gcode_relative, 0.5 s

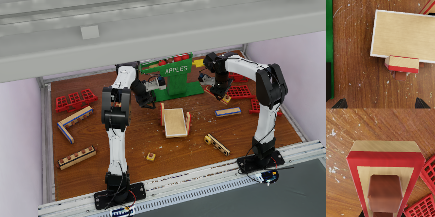R 326 -239 114, 13 -17 -98, 64 -74 22, 31. L 351 90 139, -3 -51 -86, -100 4 1, 70. Camera -598 311 1164, 65 -19 -74, -27 -96 1

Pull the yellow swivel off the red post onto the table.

T1 G91 G1 X20.7 Y-3.5 Z17.7 A4.8 B-13.7 C-13.3 S0.0
T2 G91 G1 X6.5 Y-5.1 Z18.9 A-3.0 B2.8 C19.3 S71.1
